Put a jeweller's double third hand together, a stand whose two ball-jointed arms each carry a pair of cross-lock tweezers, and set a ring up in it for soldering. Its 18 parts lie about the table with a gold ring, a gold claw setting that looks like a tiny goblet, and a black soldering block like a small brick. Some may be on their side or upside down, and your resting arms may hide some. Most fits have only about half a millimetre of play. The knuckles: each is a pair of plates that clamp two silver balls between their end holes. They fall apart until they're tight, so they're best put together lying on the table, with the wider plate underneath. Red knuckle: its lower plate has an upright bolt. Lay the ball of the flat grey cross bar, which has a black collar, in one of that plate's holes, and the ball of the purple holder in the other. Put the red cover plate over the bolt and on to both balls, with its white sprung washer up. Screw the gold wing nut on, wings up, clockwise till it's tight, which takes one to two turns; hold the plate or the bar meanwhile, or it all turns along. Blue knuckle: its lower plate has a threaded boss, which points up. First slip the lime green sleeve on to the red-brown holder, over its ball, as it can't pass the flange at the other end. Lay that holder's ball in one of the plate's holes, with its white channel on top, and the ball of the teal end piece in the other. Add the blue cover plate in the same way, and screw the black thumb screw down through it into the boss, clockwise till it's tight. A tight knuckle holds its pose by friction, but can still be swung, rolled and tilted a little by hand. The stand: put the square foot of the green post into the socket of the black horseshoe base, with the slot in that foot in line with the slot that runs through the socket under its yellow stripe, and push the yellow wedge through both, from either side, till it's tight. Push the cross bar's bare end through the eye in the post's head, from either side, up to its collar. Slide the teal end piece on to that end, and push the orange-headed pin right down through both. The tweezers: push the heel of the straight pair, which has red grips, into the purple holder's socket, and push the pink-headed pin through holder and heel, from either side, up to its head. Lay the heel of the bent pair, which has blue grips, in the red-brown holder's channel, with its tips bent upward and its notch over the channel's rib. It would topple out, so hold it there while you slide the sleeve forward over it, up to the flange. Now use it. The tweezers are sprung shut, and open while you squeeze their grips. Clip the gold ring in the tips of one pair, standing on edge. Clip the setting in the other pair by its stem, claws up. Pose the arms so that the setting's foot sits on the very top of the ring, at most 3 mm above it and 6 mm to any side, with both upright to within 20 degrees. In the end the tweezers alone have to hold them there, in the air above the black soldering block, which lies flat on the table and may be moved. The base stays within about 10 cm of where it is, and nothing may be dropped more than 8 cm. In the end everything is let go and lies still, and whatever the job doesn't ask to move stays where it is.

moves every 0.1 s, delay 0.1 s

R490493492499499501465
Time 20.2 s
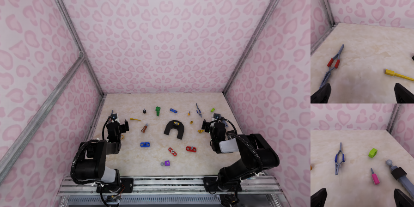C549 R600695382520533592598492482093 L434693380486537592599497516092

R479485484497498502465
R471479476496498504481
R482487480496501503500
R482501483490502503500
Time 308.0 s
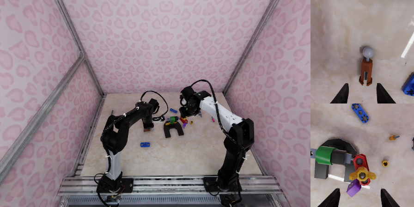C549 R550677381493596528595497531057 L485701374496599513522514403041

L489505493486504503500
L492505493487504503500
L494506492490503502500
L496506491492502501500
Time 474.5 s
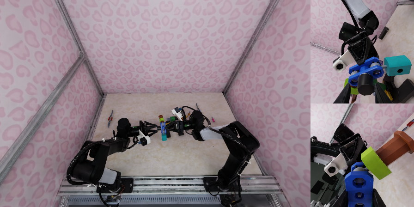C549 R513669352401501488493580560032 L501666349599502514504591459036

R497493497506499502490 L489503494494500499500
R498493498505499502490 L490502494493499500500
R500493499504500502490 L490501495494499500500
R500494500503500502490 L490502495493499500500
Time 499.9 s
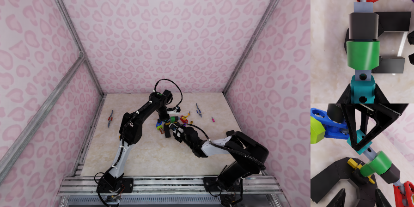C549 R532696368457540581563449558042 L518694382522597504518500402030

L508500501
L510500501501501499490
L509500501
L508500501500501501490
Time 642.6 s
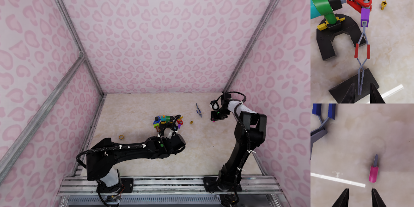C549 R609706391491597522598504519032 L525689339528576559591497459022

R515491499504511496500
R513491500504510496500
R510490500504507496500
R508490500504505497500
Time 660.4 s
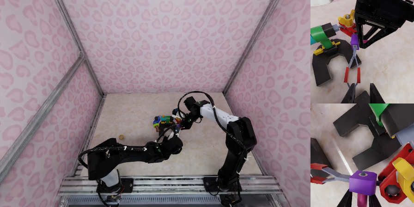C549 R542694366461592498549523584023 L531688345541556572587500451022

R523469496498502496500
R522476493497502495500
R520485488496501494500
R518494485494501494500
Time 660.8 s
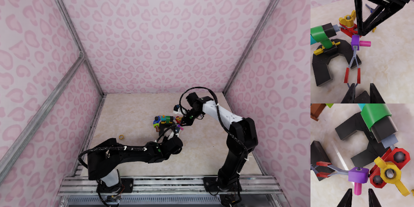C549 R543687369459591501548521585023 L531688345541556572587500451022

R517497486494501494500
R516497488495502494500
R516497490496502494500
R515497491497502495500
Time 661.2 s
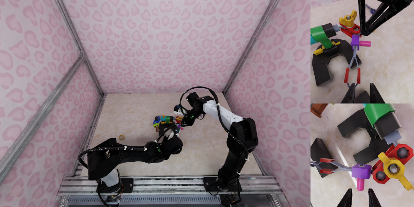C549 R544686367460592498548522585023 L531688345541556572587500451022

R512498493498501495500
R509499495499501496500
R505501497499500497500
R502502499
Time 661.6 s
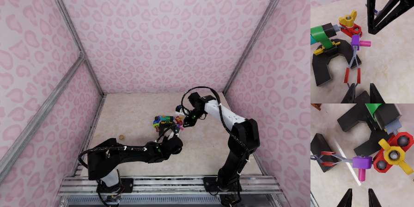C549 R547685365463593497550522584023 L531688345541556572587500451022

hold
hold
hold
hold
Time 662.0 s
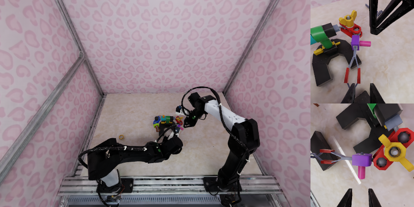C549 R548686365464593497550522584023 L531688345541556572587500451022

hold
R506498513504507500507
R514495525508514499507
R521497535511521498500
R524499539513524498500
R525503538514525499500
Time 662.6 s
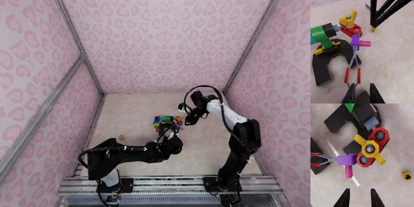C549 R552685371466594507560516579030 L531688345541556572587500451022

R526508537513526499500
R528509537513527500500
R528507539514527501500
R528506538515527502500
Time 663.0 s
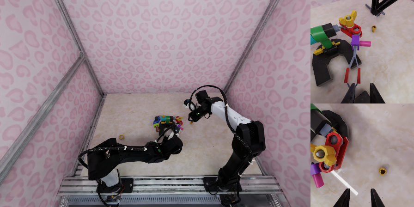C549 R561687380472593525577506564030 L531688345541556572587500451022

R529505538516527502500
R530505536517527503500
R531504536517526503500
R532504534518526504500
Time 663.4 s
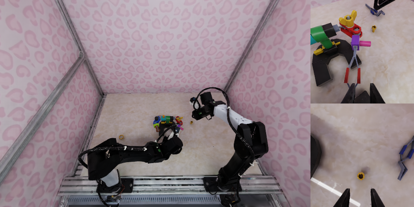C549 R570690389480589541590500544030 L531688345541556572587500451022

R532504534519526505500
R533508530519526505500
R532508528519525505500
R524503524517520505500
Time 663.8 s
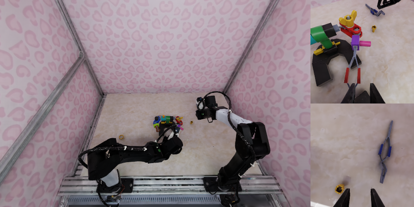C549 R580695395489583555597498523030 L531688345541556572587500451022

R518505519515515504500
R513507515512512504500
R511513510509510503500
R510514508508508502500
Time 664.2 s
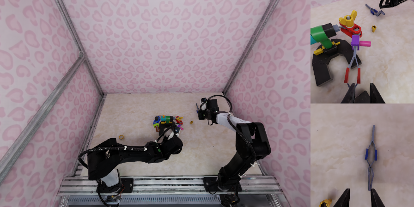C549 R585697398495576565600498510030 L531688345541556572587500451022

R509515507506507502500
R508516505505507502500
R508516505504506502500
R507516503504506502500
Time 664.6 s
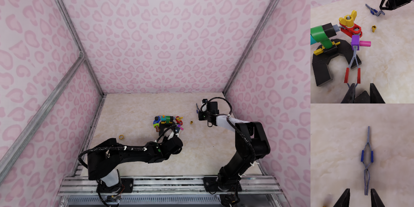C549 R587699399497573569600499506030 L531688345541556572587500451022

R508516503503506502500
R507515502503506501500
R506512502502505501500
R505510502502504501500
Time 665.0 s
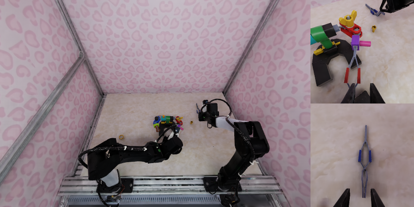C549 R588702400498571570600500503030 L531688345541556572587500451022

R504509501501504501500
R504510501501504501500
R504511500500503501500
R503509500
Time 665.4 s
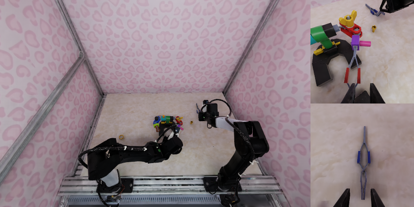C549 R588702400499571571600500502030 L531688345541556572587500451022

R502505500
hold
hold
hold
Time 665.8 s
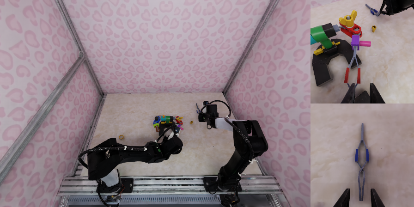C549 R589704400500570571600501500030 L531688345541556572587500451022

hold
hold
R500508505
R500513510
R500515513
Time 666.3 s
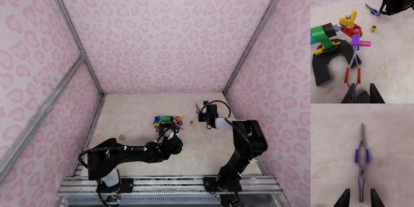C549 R589706400500571571600501500030 L531688345541556572587500451022

R500508516
R499498520505500500500
R499493521506500500500
R499494519505500500500
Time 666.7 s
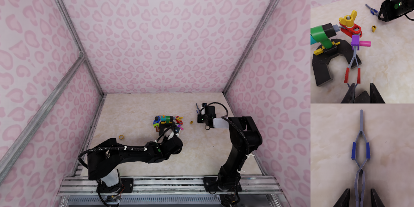C549 R589713402500573568600500499030 L531688345541556572587500451022

R499495517504500500500
R499495517504500500500
R500494514503500500500
R500493513503500500500
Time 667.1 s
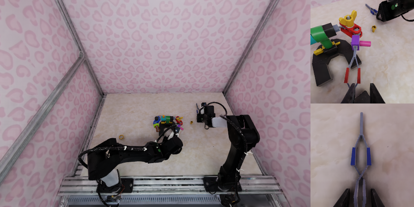C549 R589714405500572569600500499030 L531688345541556572587500451022

R500493512503500500500
R500494511
R500494510
R500493509
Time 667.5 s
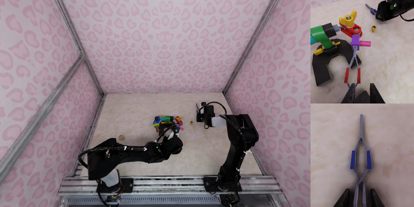C549 R589714406500572570600500499030 L531688345541556572587500451022

R500493508
R500493508
R500494506
R500497503
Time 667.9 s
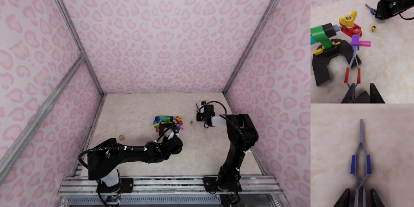C549 R589713408500571571600500499030 L531688345541556572587500451022

hold
hold
R500500499500499500471
R500501499500499500471
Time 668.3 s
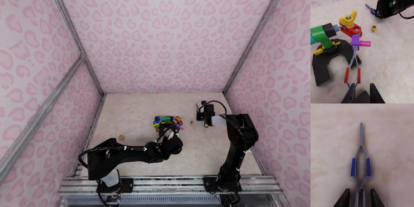C549 R589712408500570571600500499021 L531688345541556572587500451022

R500501499500499500488
R499501499500499500491
R498501499500499500491
R498501499500499500491
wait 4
R498485498 L493486504495498495526
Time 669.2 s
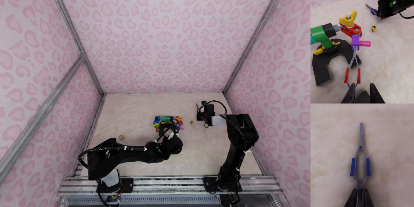C549 R590712408501570571600500499011 L531688345541556572587500451022

R497469497 L486473508490496491526
R493456492499500500491 L481470511487494487514
R488445490500499501491 L484472510487494485500
R484442489 L487485506486496487500
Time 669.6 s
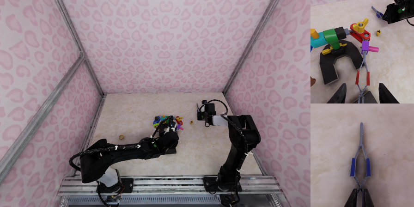C549 R589708406500572570600500500011 L525681349542558570589489456047

R480449484500499502491 L487496504485497489500
R478458479498500502491 L487496505485497488500
R476463477497501502491 L488493505486497487500
R474464475497502503491 L489492505486497486500
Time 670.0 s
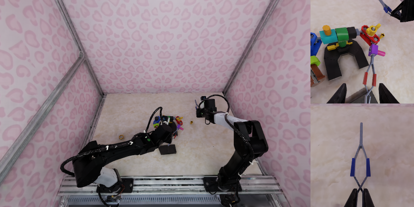C549 R582694403496571570600501504011 L519679352544562565590474464047

R474465474498502503491 L489494505486497486500
R474466473499502503491 L489496505486497486500
R474468472499502503491 L489497505486497486500
R474469471499502503491 L489498504486497486500
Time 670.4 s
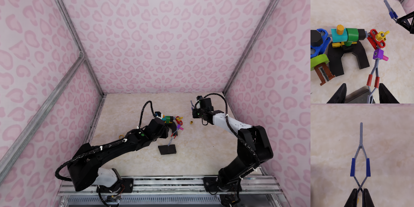C549 R571687395493573568600503507011 L514678356548564560587459474047

R474471472499503503491 L489499504486498487500
R475472470499503503491 L489501503486498487500
R475474469500503503491 L488502503486498486500
R477475469500503503491 L489502503486498486500
